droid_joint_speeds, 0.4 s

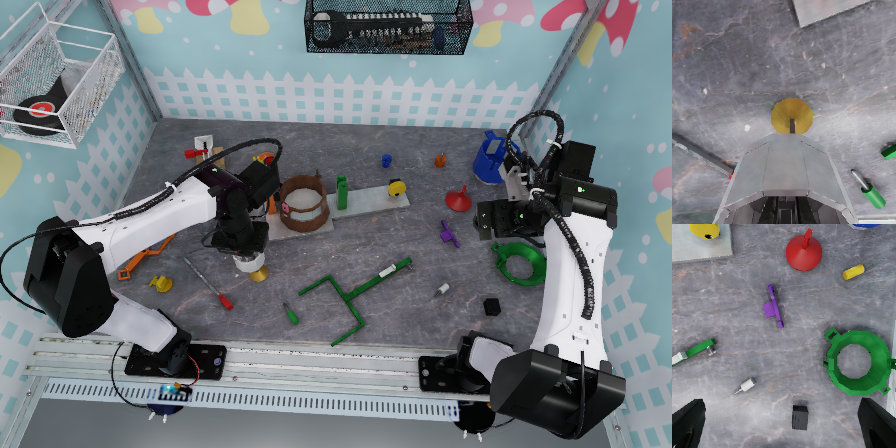R joints -16 61 70 -71 -12 -21, 238 -336 229, 49 7 -87, 14 -99 0, 93. L joints -35 81 63 -68 -4 -31, 207 171 113, 8 1 -100, -7 -100 -2, 10. Camera -198 -32 845, 56 2 -83, 5 -100 1

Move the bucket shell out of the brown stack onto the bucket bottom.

[0.00, 0.00, 0.00, 0.00, 0.00, 0.00, 0.00, 0.01, 0.00, 0.00, 0.00, 0.01, 0.01, 0.96]
